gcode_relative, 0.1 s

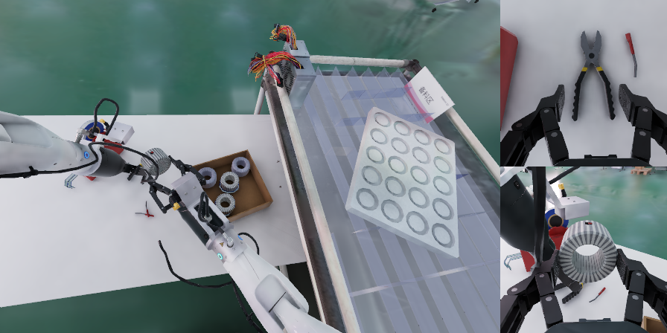R 426 124 195, 78 61 -14, 61 -79 -1, 62. L 500 232 36, 37 -13 -92, -32 -95 1, 60. Camera 147 -4 717, 46 -18 -87, -9 -98 15

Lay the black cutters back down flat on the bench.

T1 G91 G1 X0.0 Y0.0 Z0.0 A0.0 B0.0 C0.0 S45.0
T2 G91 G1 X3.4 Y0.9 Z7.2 A-0.1 B-0.2 C0.2 S61.6
